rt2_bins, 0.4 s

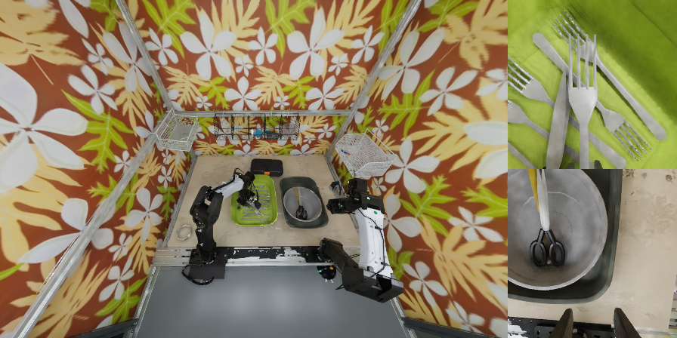R 185 -335 204, 35 3 -93, 8 -100 0, 35. L 268 92 52, -16 -22 -96, -73 69 -4, 17. Camera -119 64 893, 63 0 -78, -1 -100 0

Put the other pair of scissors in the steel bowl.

0 128 128 128 128 128 128 161 127 128 128 129 129 128 166
